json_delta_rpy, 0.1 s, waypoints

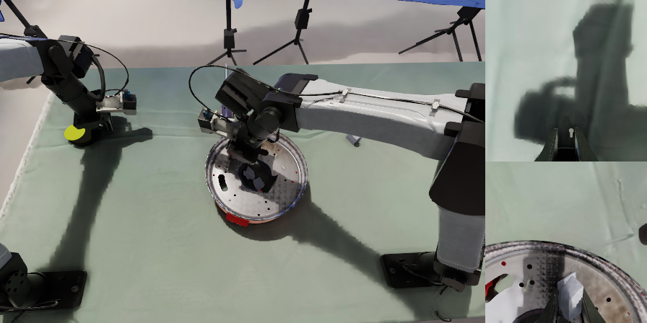R 283 -3 62, 13 33 -94, 93 -36 0, 21. L 395 343 20, 0 -12 -99, -98 -19 2, 18. Camera -9 12 589, 45 -5 -89, -5 -100 3

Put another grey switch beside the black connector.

{"right": {"position": {"x": -1.4, "y": -4.7, "z": 30.6}, "rotation": {"roll": -0.4, "pitch": -0.2, "yaw": -0.2}, "grip": 0.00}, "left": {"position": {"x": -3.5, "y": -7.6, "z": 56.0}, "rotation": {"roll": 0.1, "pitch": 0.0, "yaw": 0.0}, "grip": 0.21}}
